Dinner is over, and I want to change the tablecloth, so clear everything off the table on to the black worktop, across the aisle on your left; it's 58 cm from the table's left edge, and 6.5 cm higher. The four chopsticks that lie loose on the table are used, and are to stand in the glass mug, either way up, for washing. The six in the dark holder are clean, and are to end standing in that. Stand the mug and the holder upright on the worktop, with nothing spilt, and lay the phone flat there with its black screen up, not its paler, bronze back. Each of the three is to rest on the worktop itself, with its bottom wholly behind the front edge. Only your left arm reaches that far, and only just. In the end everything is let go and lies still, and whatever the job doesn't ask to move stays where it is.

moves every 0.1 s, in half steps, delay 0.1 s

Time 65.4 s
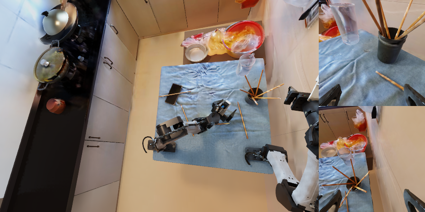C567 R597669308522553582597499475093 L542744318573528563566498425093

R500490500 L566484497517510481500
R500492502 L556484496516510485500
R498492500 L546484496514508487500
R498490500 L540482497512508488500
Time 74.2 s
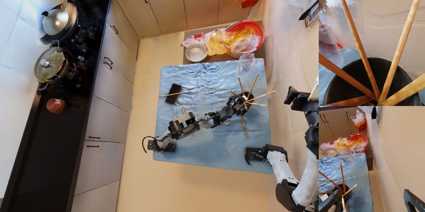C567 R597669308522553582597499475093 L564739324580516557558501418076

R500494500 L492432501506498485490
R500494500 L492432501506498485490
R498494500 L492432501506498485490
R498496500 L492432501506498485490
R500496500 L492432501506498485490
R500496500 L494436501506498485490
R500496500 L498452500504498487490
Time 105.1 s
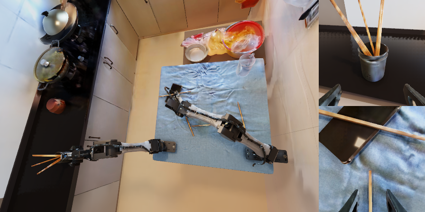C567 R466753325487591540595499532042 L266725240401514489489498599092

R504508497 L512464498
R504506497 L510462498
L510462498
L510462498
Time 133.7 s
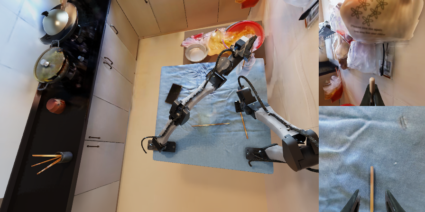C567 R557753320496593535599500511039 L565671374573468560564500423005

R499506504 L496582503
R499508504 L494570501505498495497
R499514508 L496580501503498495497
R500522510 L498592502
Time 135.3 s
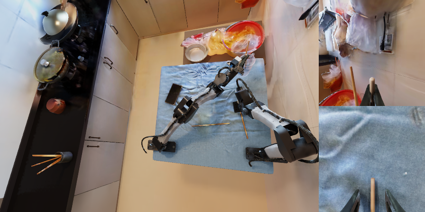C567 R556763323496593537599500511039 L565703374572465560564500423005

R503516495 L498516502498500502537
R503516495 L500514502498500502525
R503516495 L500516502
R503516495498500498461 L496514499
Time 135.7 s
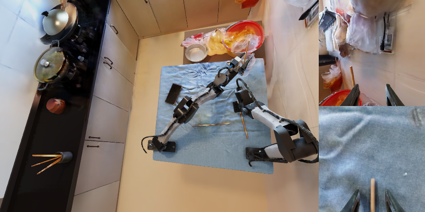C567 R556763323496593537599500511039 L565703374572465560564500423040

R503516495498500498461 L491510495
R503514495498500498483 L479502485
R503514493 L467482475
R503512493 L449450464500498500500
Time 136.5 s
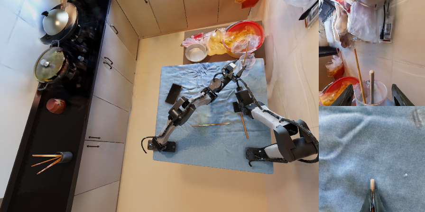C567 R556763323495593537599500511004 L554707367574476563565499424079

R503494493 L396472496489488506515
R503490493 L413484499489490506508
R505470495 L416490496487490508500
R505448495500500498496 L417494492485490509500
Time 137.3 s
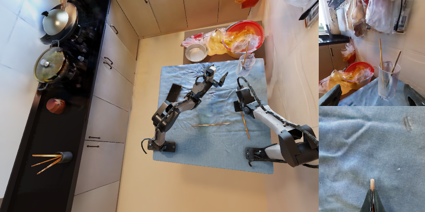C567 R556754323495592538599501511004 L526712364568495573573496432092

R507416515516500499496 L433506487487494508500
R509416519520502499496 L436510484486494511500
R512410524524502498496 L432516481484494511500
R514394532530502499496 L417524476482492513500
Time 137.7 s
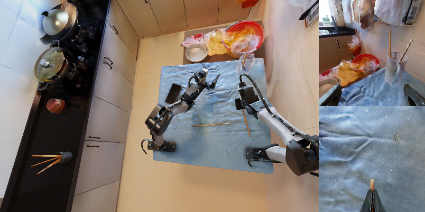C567 R557744324494589545599501512004 L516716363565505576576495436092

R510404533531502501496 L432512481485494509500
R510400535533502501496 L434512481485496509500
R510402535533502501496 L433520477486496511500
R512386545539504501496 L420530469482496513500
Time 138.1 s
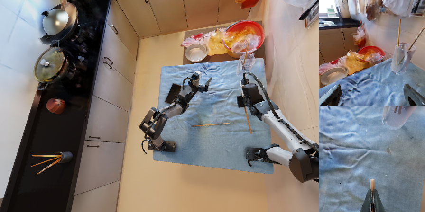C567 R557734328493583555599500512004 L505720361560514579580494440092

R509396539535504502496 L437520474486496511500
R509392543537502504496 L439520474486498511500
R508390547539502503496 L436524472486498511500
R509378553545502502496 L421536467482496513500
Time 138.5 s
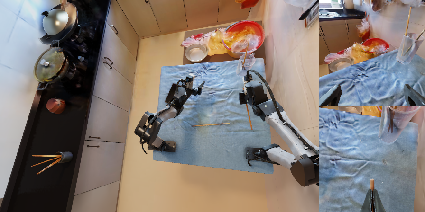C567 R559724333493576564599499512004 L494725358556523579582494444092

R506388546541502503496 L438526472486498513500
R506382548543502505496 L442524469486498513500
R511378551543504505496 L438528468486500513500
R512368557548504506496 L423538463482498515500
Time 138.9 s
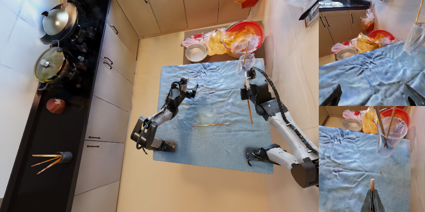C567 R559714338492567574599499511004 L484729355552532580585493448093

R508380549543502505496 L438530468486498513500
R508382549543502505496 L443530465486500513500
R507380552545502504496 L441534463484500515500
R508370559548502506496 L424540460482498515500
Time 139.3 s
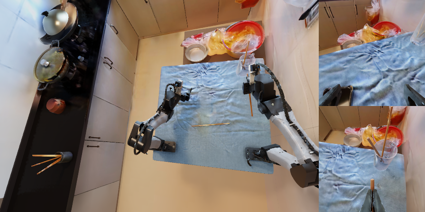C567 R561703345492555583599499510004 L473734352546541579587494452093

R504384550541500505496 L439532466486500513500
R505388554541500505496 L443532463484502513500
R505390556541498505496 L443536461482502513500
R507380562546500506496 L428540458480500516500
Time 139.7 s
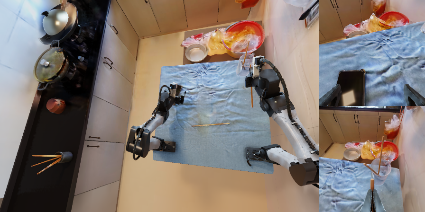C567 R563693352493543590600498509004 L462739349541549577590496456093

R503392550541498505496 L445534461484502513500
R503386550544498507496 L455536461486504511500
R505382552546498506496 L463538462486504511500
R508372561548498506496 L455542463486504511500
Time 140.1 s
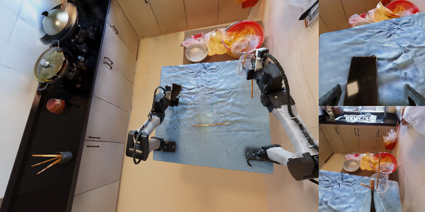C567 R564684360493530595600498508004 L453744345535556575591498459093

R504386548541498505496 L466530469489504508500
R504384548543498505496 L479522473493506505500
R504382550543498505496 L490518477494506503500
R510376559548498506496 L490520479496506503500
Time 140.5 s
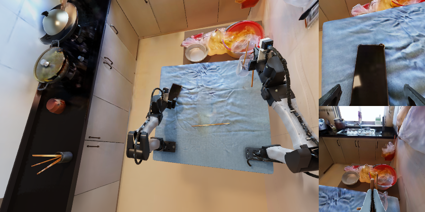C567 R566674368493516598600499508004 L448748343533560573592499460093

R508392545541498505496 L493518481496504503500
R507392543541498505496 L497514482
R506390548543496505496 L502508487
R509390551543498503496 L502506489
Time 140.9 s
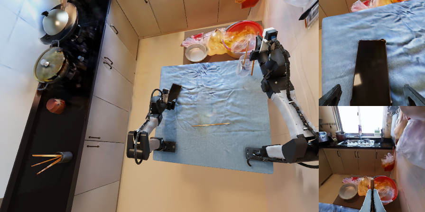C567 R567665377493502600600500507004 L447750342532562572592499460093

R509412553539498503496 L502506489
R504432550535498502496 L502504489
R502442534529498503496 L503504491
R498460525523498502496 L503502491
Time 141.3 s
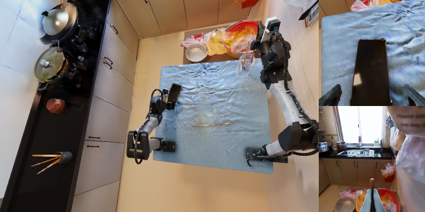C567 R569662387493492599600500507004 L446750342532562572592499460093

R498466514521498503496 L503502491
R498468514521498503496 L503502491
R498474514516498501496 L503502491
R498476513514498502496 L503502491
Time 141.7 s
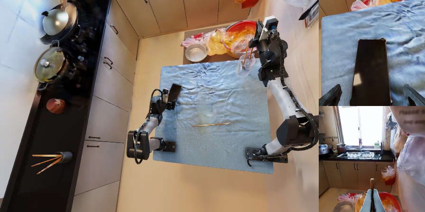C567 R568664390492489599600500508004 L446750342532562572592499460093

R500476510514498502496 L503502491
R499472508514498502496 L503502491
R499474508514498502496 L501500492
R499474506513500502496 L501498496
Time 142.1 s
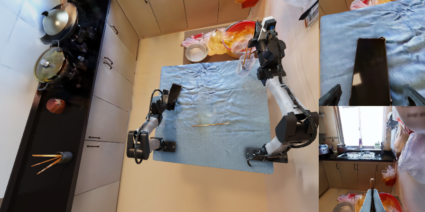C567 R568666392492488599600500508004 L447751341533563571591499459093

R501472504513500502496 L500494498
R501472504513500502496 L500494500
R500470502513500502496 L500494500
R500470502511500502496 L500494500
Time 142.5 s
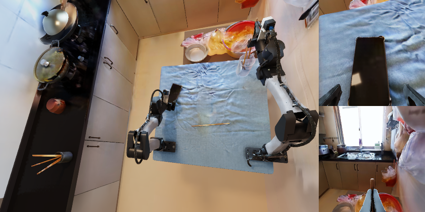C567 R568666393492487599600500508004 L447751341533563571591499458093

R502470500511500502496 L500494500
R502468500511500502496 L500494500
R502468500510500500496 L500494500
R500468500510500500496 L500494500
R500468500511500502496 L500494500
R500470500511500502496 L500494500
R500468500511500502496 L500496500
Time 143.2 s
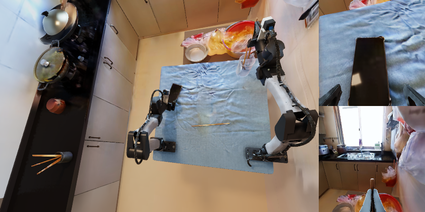C567 R568666393492487599600499508004 L447750341533562571591499458093

R500468500511500502496
R500470500511500502496
R500468500511500502496
R502470500511500502496
R500470500511500502496
R500470500511500502496
R500470500511500502496
R500470500510500500496
R500470500510500500496
R500472498508500501496
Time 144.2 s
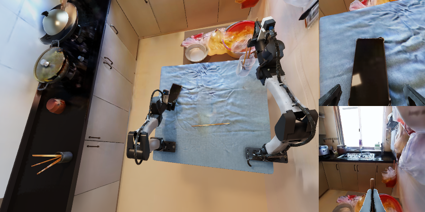C567 R568666393492486599600499508004 L447750341533562571591499458093

R502472498508500501496
R500472498508500501496
R500472498508500501496
R502472498508500501496
R502472498508500501496
R500472498508500501496
R506480497509500503496 L498504500
R508490497509500505496 L498508500
R519516495508500509496 L498516502
R528548495504500511496 L499522506
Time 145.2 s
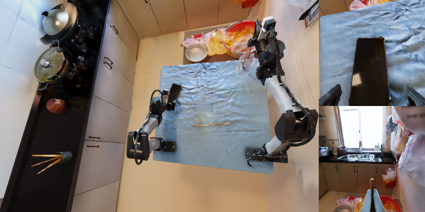C567 R569666393492484598600500508004 L447751341533562571591499458093

R530574495502498514496 L497526509
R527574493505498515496 L497524509
R519558493507496515496 L499516508
R511554492508496513496 L499514508
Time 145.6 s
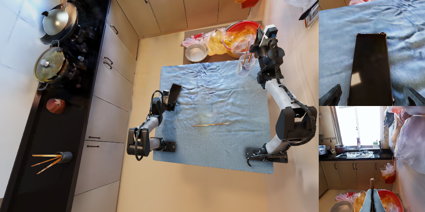C567 R574681392494488599600505506004 L446754341533563570591498459093

R507552493510496510496 L499518508
R507554493512498508496 L499520506
R505564493509498507496 L501524506
R503568491509498505496 L501524506
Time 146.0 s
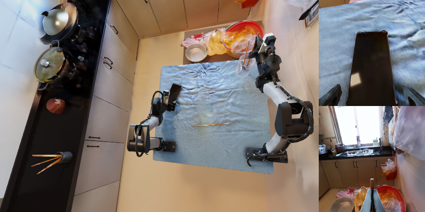C567 R575694391494487599599508507004 L446757341533563571591498459093

R501548492511498504496 L501522506
R501538492511498504496 L501524506
R501528492513498504496 L501526508
R501518492511498504496 L501526506
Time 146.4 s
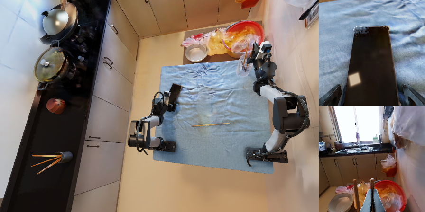C567 R575704391494487599599508507004 L446761341533563570591498459093

R501514494509498505496 L501526506
R499506496505498503496 L501514506
R500508498 L500514502
R500508498 L499514496
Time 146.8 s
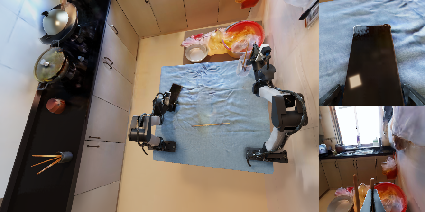C567 R575705390494483598599508507004 L446763342533561572591500458093

R500508498 L499514496
R500508498501498504526 L499514496
R500508498501498504526 L499514496
R500506498501498504519 L499514496
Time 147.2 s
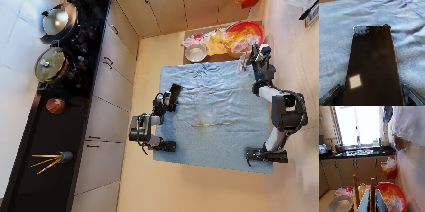C567 R575705390494483598599508507029 L446762342533561572591500458093

R500506498 L499514496
R500500490 L499514496496498501460
R501496484 L499514496496498501460
R501486461 L501512494496498499460
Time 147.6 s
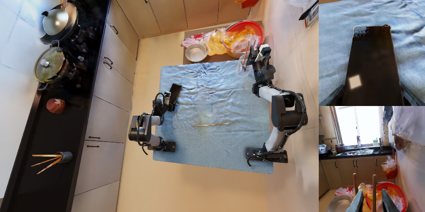C567 R575707390494484599599508507029 L446762343533560572591500458081

R503464445 L501512494496500501460
R495440424504496499500 L501510494496500501460
R485416415505492495500 L501510494
R465428415498486486512 L501504494
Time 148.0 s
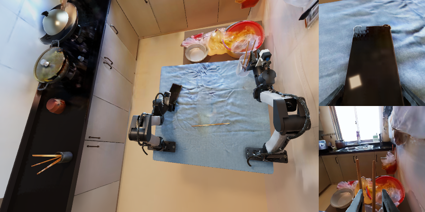C567 R575706380493488599599508508029 L446762343533560573591500458081

R448454420488480478512 L501498494
R456484447484484480507 L501498494
R441508451478480475500 L501482496
R430522449473476470500 L500466498
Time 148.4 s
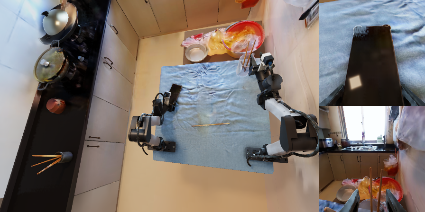C567 R571698371486492599599500514041 L446762342533561572591499458081

R439520454475480474500 L500466500
R436512446477478473500 L501444508
R434516444477478470500 L503422516506500499490
R445520451478480475500 L502420522510500498490
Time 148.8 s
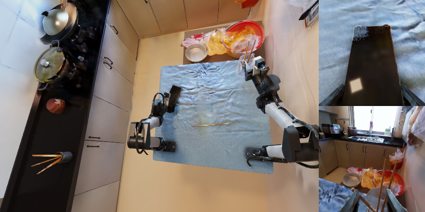C567 R562701364476506597596489524041 L446759339533565568591497458081

R440524447477478473500 L502408526514500498490
R438530444475478470500 L503410520512500498490
R445524451478482475500 L503424516510500498490
R440518445479480473500 L503422520514500498490
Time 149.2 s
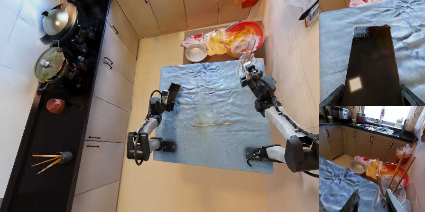C567 R552706357467521592591481537041 L445749339533563571591499459081

R442516447479480471500 L504430522514500498490
R450506456484482476500 L503440520512500498490
R448502454483482474500 L504444522514500498490
R449506450483482472500 L504448526516500497490
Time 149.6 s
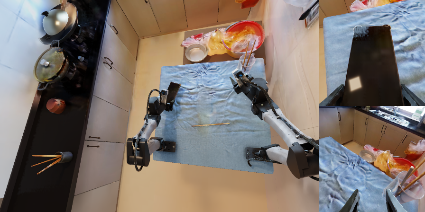C567 R544711350461536585584475549041 L445746339533563570591498459081

R454500455486486476500 L504450526516500497490
R451504452485484474500 L505450528516500497490
R451508450483484470500 L505448530516500497490
R458504456485486474500 L505448530518500497490
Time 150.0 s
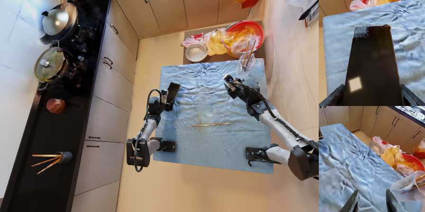C567 R535715343459550576574470560041 L445746338533564569591498459081

R455510453483484474500 L505446532518500497490
R455526451481484471500 L505446532518500497490
R458526456481486473500 L505446530518500497490
R454532455479484471500 L505446530518500497490
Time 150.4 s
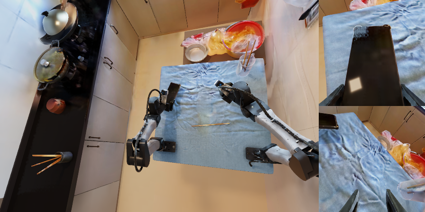C567 R526718336458561567564467570041 L445746338533564569591498459081

R457534453478484469500 L505446530518500497490
R462528458481486473500 L505446532518500497490
R459530452481484471500 L505446532520500497490
R459534448478484469500 L505450528518500497490
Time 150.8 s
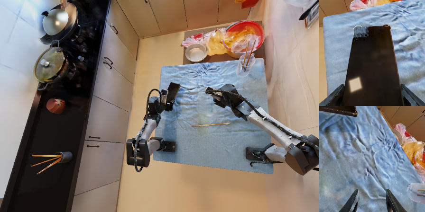C567 R519723330461573556553467578041 L445745339533563570591498459081

R464526455481486473500 L504460522516500497490
R463530450481484473500 L504462522514500498490
R464534445478484469500 L504464522514500498490
R467528451481486473500 L504464522514500498490
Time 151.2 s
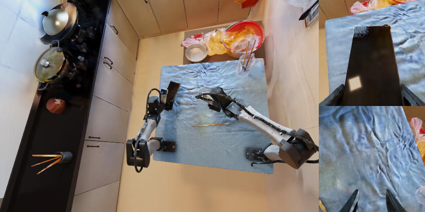C567 R511729323467583545541470586041 L445744339533563571591499459081

R464532445479484471500 L504464522514500498490
R468534441478484469500 L504464522514500498490
R473526450481486473500 L504464522514500498490
R470530442479484471500 L503466520514500498490
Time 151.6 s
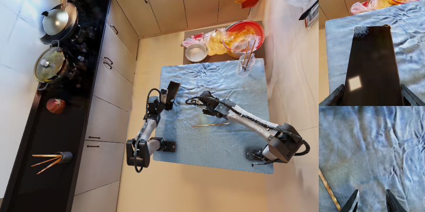C567 R503735316474590534528474592041 L446743340533562571591499459081

R473532438476482468500 L503470518512500498490
R478526445481486471500 L504480511508500499490
R477530437478484469500 L503490506
R482532428476482466500 L503494504
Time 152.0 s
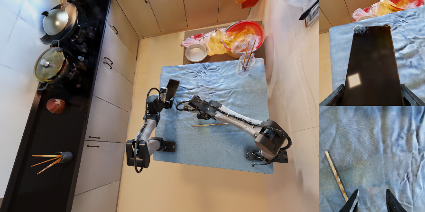C567 R497740309483596523517480597041 L446741342533559573591500459081

R484524442478486469500 L503494504
R485528434476484468500 L503494504
R492526430476484468500 L503494504
R495522434477484470500 L503494504
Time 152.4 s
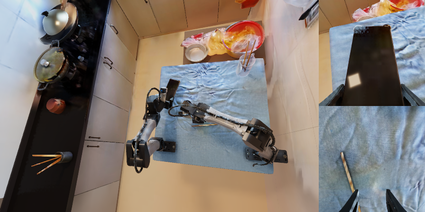C567 R490744302493599514507486599041 L446740342533559574591500459081

R499526437477486473500 L500496502
R507526444480490475500
R508524454482490479500
R507520458485492482500
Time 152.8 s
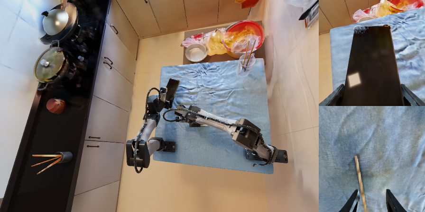C567 R488749296502600507501493600041 L446740342533558574591500459081

R506512462487492486500
R509510468490494488500
R507510472490494490500
R510514474490496490500
